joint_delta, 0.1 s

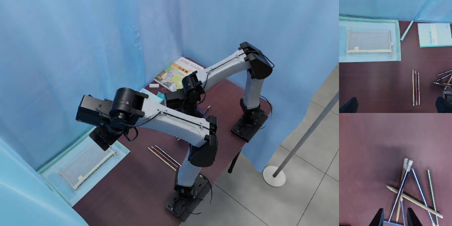R joints 54 97 70 -63 -3 -35, 172 16 89, -3 3 -100, 100 -3 -4, 31. L joints 35 80 106 -93 23 28, 250 322 336, 51 -12 -85, 0 -99 14, 95. Camera -185 528 1005, 41 -44 -80, -75 -66 -1

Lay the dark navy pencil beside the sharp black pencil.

R487473446573501615501 L500500500500500500501
